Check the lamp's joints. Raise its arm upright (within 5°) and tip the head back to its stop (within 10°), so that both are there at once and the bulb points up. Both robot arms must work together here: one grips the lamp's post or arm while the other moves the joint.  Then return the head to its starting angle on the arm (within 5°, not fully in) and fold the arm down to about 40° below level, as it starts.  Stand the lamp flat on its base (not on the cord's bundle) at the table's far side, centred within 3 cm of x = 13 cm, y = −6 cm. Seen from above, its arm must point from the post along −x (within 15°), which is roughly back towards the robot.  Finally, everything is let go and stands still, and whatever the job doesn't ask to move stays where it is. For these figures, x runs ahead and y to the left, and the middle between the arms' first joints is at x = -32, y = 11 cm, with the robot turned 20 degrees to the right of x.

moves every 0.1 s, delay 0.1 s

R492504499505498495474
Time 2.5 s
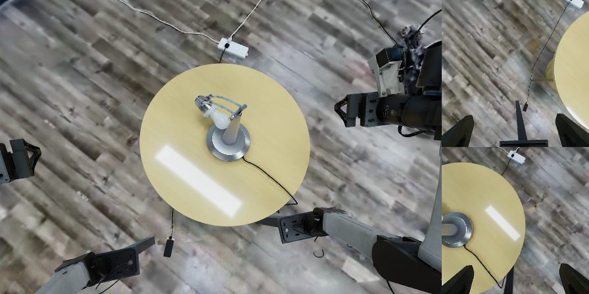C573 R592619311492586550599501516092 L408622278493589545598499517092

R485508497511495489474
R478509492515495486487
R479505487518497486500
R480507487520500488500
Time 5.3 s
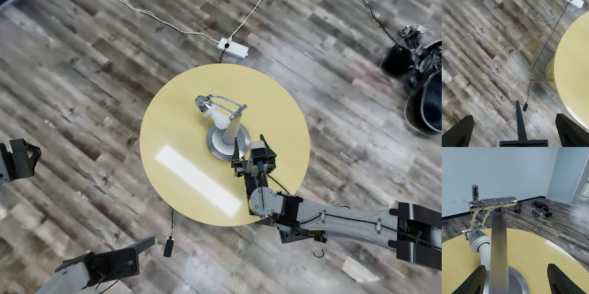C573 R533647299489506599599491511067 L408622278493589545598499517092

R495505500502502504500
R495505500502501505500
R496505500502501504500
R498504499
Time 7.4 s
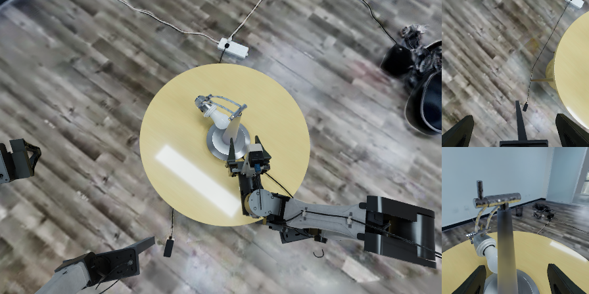C573 R531649299490501600600498510067 L408622278493589545598499517092

R495500509
R491499520
R485496529
R483492534501498503500
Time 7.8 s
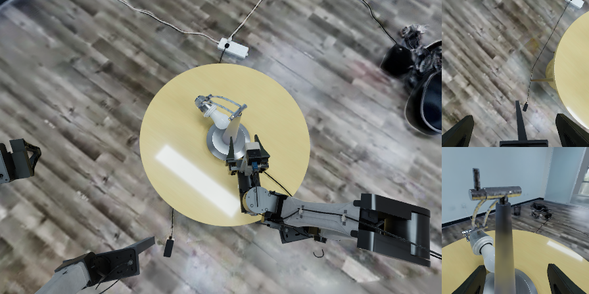C573 R530651303493502600600495507067 L408622278493589545598499517092

R482491533501497504500
R486491526501496503500
R487491520501496503500
R489492513501496503486
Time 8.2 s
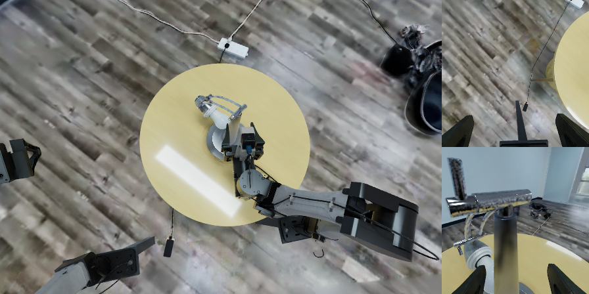C573 R528651311494503600600496507067 L408622278493589545598499517092

R490492509501497503486
R492492507501497503493
R493491506501498503500
R494491506501498503500
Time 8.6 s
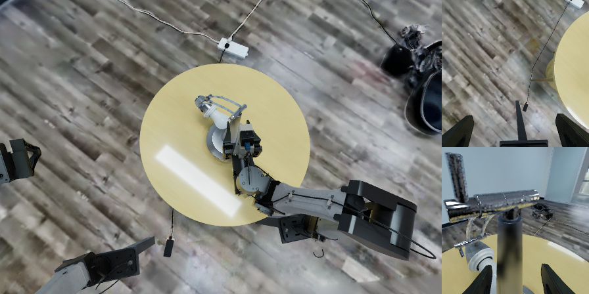C573 R527651312492503600600496508053 L408622278493589545598499517092

R494491506501498503500
R494491506501498503460
R494491506501499503460
R497491506501500503469
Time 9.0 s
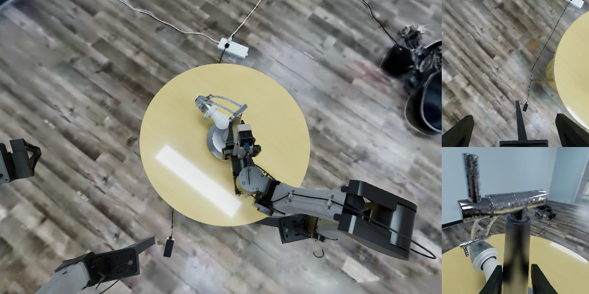C573 R526651312488503599599496512027 L408622278493589545598499517092

R499491507501501503474
R499491507501501503474
R499491506501501503474
R498491506501494503490
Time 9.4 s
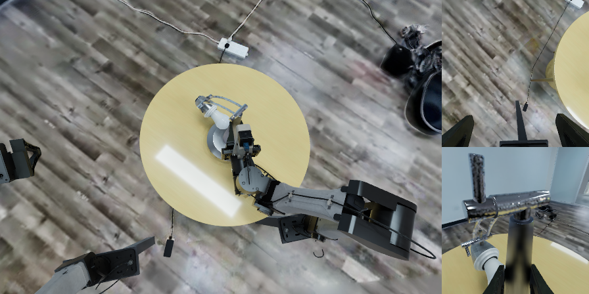C573 R526651312488503599599496512027 L408622278493589545598499517092

R497491506501486503490
R495492505501479503490
R491492503500474503490
R485492500500471503490
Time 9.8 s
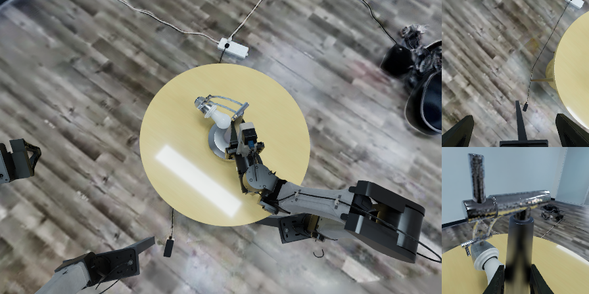C573 R527651313477503597597496523027 L408622278493589545598499517092

R480492497500469503490
R475492494500466504490
R470492490500464504490
R466493486500461504490
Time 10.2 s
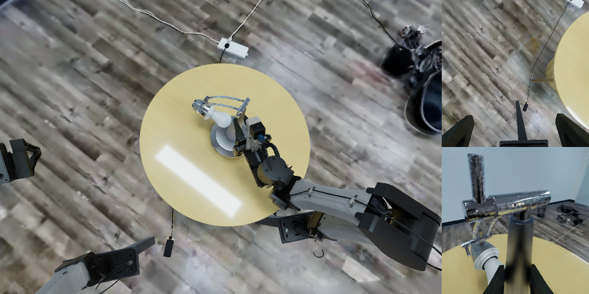C573 R528651316460504592591496540027 L408622278493589545598499517092

R465493483499460504490
R464493480499458504490
R464493477498457504490
R463493474498456504490
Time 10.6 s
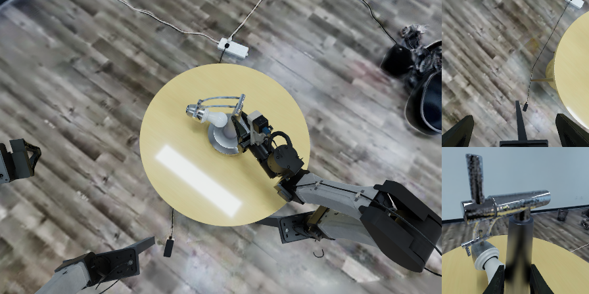C573 R526651318440504580580496560027 L408622278493589545598499517092

R462493472498455504490
R460493471497454504490
R458493469497452503490
R457493467497451503490
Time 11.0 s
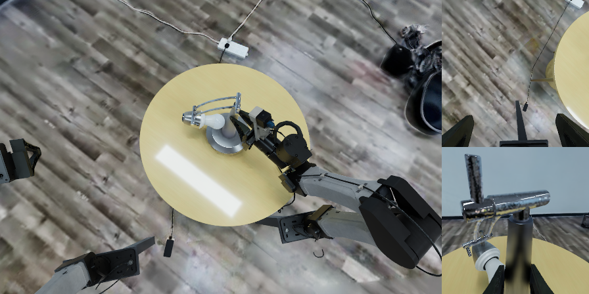C573 R522651318423504563563497577027 L408622278493589545598499517092

R463493465496452503490
R470493467496455503490
R474493469496456503490
R478493470496457502490
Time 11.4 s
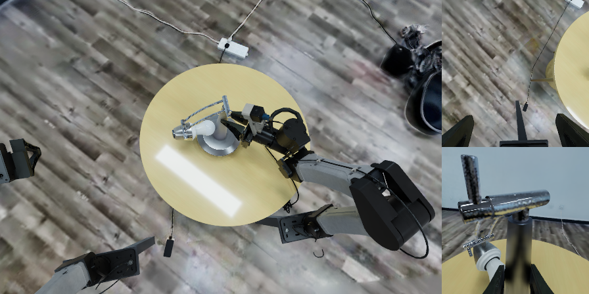C573 R516651316407504536536498593027 L408622278493589545598499517092

R481493470496458502490
R487492471496459502490
R490492472496459501490
R493492474496467501490
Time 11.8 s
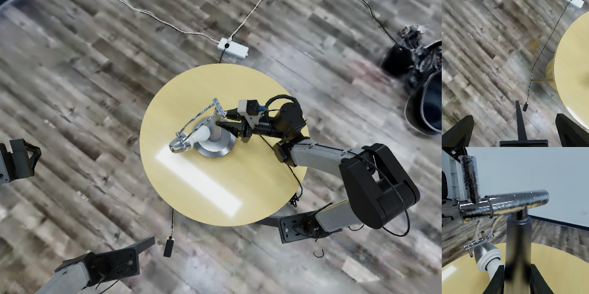C573 R512651314401503511511499599027 L408622278493589545598499517092

R497492476496476501490
R499492478496482501526
R499492482496485501526
R499492486496488500520
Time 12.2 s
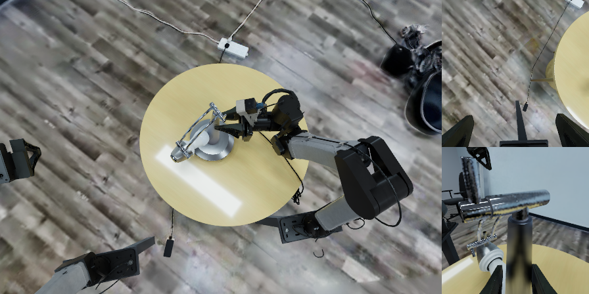C573 R511651310400502493493501600051 L408622278493589545598499517092

R499492493498492500500
R498492496499495501500
R499491497500495501500
R499491497500495501500
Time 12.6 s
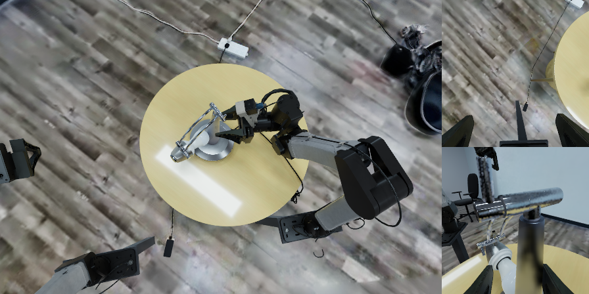C573 R511651309401502490490503599052 L408622278493589545598499517092

R499492497500495501500
R499492497500495501500
R499492497500495501500
R499492497500495501500
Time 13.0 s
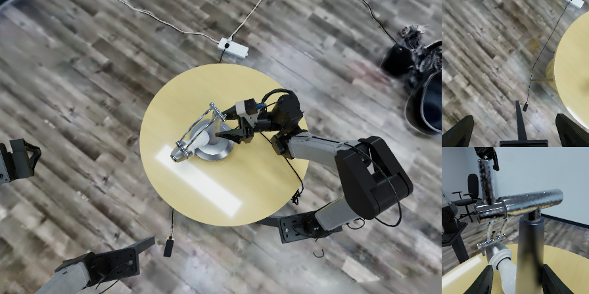C573 R511651309401502490490503599052 L408622278493589545598499517092

R499492497500495501500
R499494497500496501500
R499496498
R500498498
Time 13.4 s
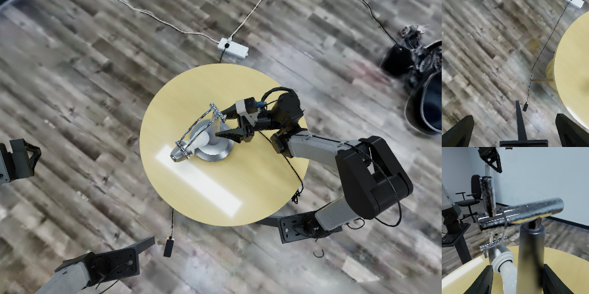C573 R511649308401502487487503599052 L408622278493589545598499517092

hold
hold
hold
hold
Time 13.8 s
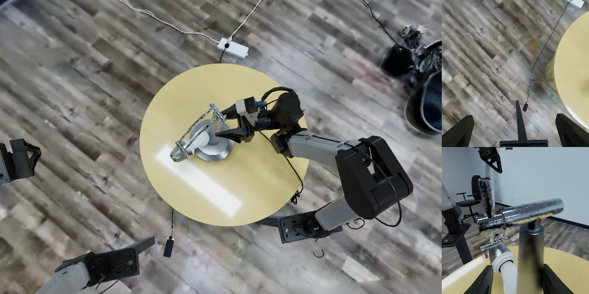C573 R511649308401501487487504599052 L408622278493589545598499517092

hold
hold
R511499502501503500500
R521500504501508500500
